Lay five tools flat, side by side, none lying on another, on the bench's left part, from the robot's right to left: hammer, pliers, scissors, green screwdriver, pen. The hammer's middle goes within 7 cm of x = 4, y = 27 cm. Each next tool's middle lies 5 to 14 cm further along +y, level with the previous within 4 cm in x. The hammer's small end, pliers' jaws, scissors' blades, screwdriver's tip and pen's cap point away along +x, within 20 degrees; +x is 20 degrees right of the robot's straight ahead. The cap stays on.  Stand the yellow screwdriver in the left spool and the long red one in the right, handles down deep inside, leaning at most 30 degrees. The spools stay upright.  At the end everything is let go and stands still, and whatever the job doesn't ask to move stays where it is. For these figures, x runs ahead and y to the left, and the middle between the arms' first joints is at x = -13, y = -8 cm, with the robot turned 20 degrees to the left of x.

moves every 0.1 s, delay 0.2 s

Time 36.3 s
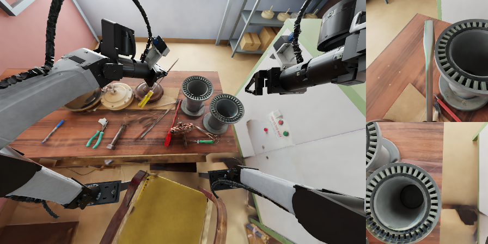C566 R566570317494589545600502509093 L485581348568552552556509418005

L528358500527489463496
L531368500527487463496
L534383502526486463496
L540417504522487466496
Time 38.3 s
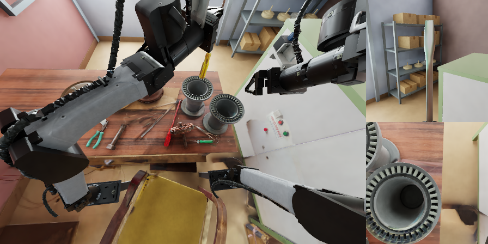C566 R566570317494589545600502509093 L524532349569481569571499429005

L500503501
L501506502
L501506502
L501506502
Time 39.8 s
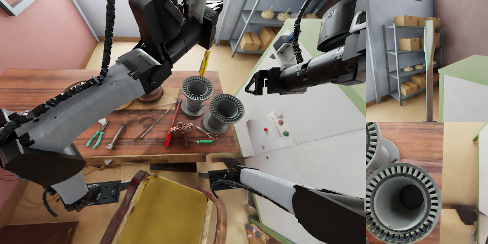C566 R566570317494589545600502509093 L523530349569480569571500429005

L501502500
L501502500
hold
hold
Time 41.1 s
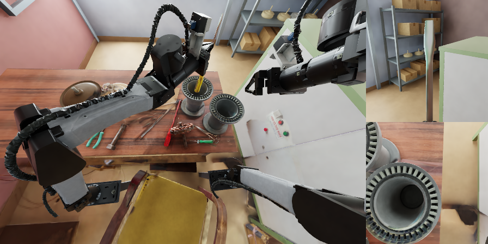C566 R566570317494589545600502509093 L525556350570488570571500429005

L513571512494500506496
L514576513493500507496
L514573512493500506496
L510553509495500504496
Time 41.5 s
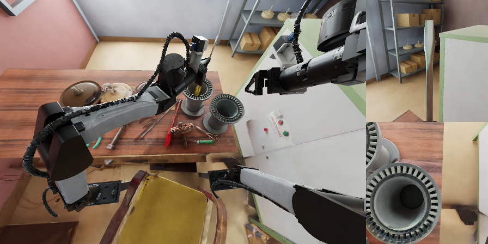C566 R566570317494589545600502509093 L526572352570495571571500429005

L507536506497500502496
L505518503
L503509502
L503508501
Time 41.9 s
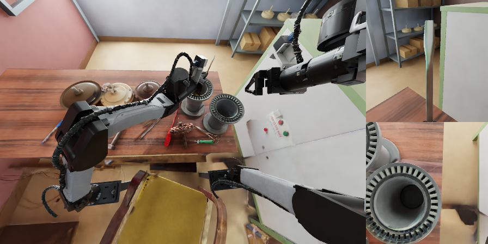C566 R566570317494589545600502509093 L529588355571504571571500429005

L503509501
L503510501
L503510502
L503510501
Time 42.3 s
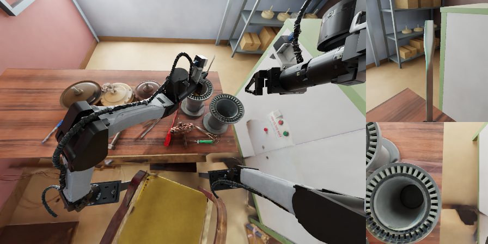C566 R566570317494589545600502509093 L529587355571503571571500429005

L503509501
L502503500
L501498499
L501497499
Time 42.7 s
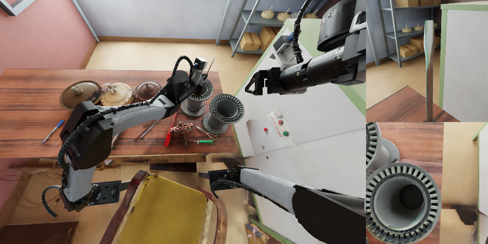C566 R566570317494589545600502509093 L529590355570504571571500430005

L501497499
L500497500
L500498500
L500498500
L500497499
L500498500
L500497500
L500498500
L500498500500501500527
L500498500500500500527
L500498500500500500519
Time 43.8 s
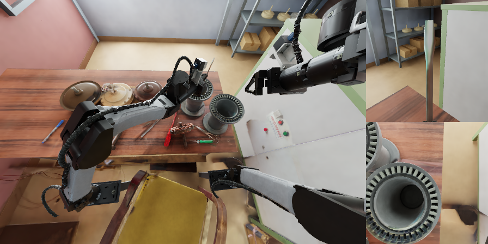C566 R566570317494589545600502509093 L529590355570503571571499430008

hold
hold
hold
L495497493500501501500
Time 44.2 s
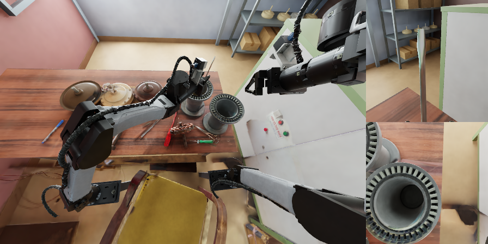C566 R566570317494589545600502509093 L529590355570502571571499430030

L489493487501501500500
L483499473499502506500
L478500462497504511500
L480509439493510528500
L483523421489515544500
L488537404487522555500
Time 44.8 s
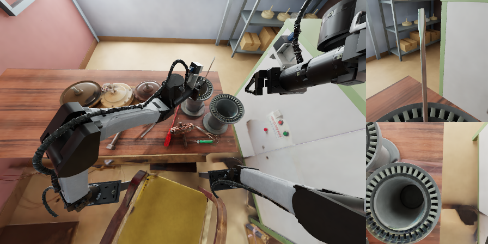C566 R566570317494589545600502509093 L523592349570510570571501429030

L487553396486526562500
L483571402485527564500
L478577411486527564500
L480576420485525562500
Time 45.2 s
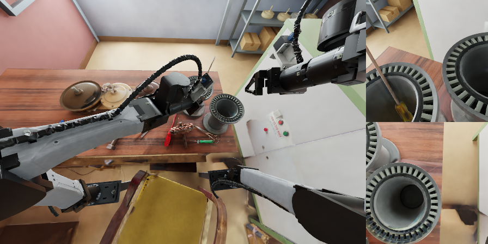C566 R566570317494589545600502509093 L523592322571545554551521416030

L485577426484524561500
L492585433477520555500
L490591436471515551500
L496573461478508534500
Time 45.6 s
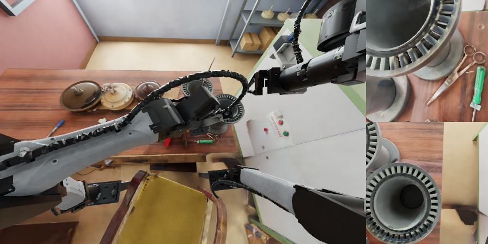C566 R566570317494589545600502509093 L527605299550580532515529405030

L506550481485505517500
L499527490491502509500
L496513494494501505500
L490511493495501506500
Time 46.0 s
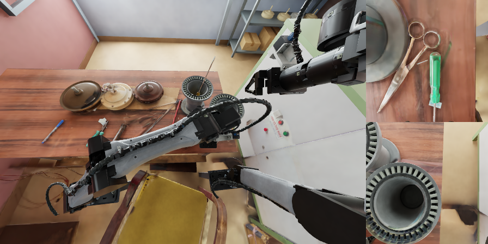C566 R566570317494589545600502509093 L534623289529595514499515401030

L489514493495501507500
L489515493495501506500
L490515494495501506500
L491516495496500506500
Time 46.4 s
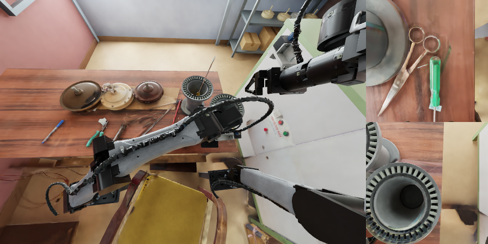C566 R566570317494589545600502509093 L534622289530594514499515401030

L492515496496500505500
L494511498498500504500
L496505499
L498501501
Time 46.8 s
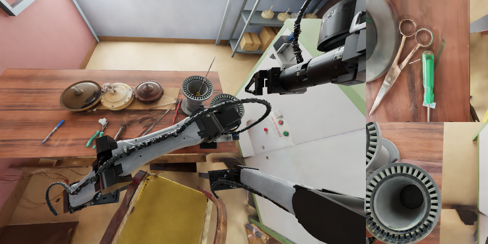C566 R566570317494589545600502509093 L533625288526596510498511401030

hold
hold
hold
hold
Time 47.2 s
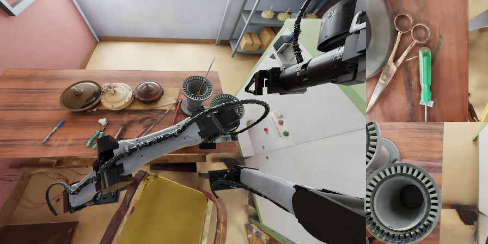C566 R566570317494589545600502509093 L532626287524596509498510401030

hold
L508508505502500497500
L516518509503500495500
L519534508502499496500
L519545507501499497500
L514542504
L511533502500500499500
